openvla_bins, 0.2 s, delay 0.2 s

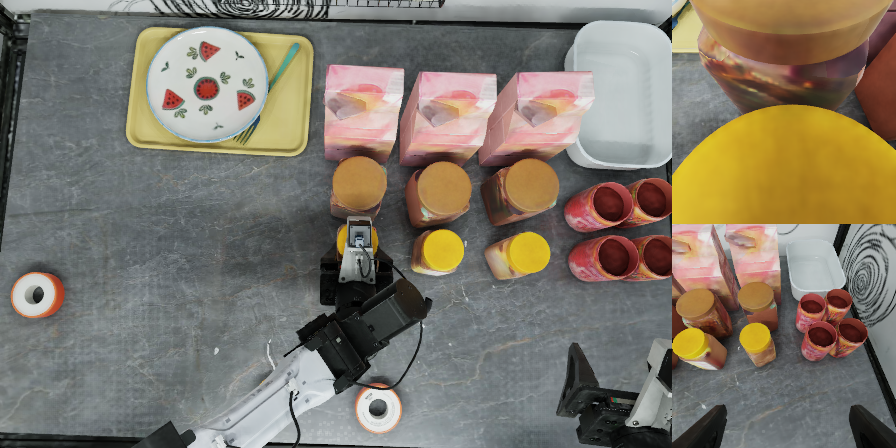R 321 155 607, 9 -68 73, 99 13 0, 89. L 30 39 820, 2 -64 77, 100 2 0, 55. Camera 865, 1 -15 -99

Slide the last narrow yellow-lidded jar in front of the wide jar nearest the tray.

128 128 128 128 128 128 255 128 128 128 128 128 129 146
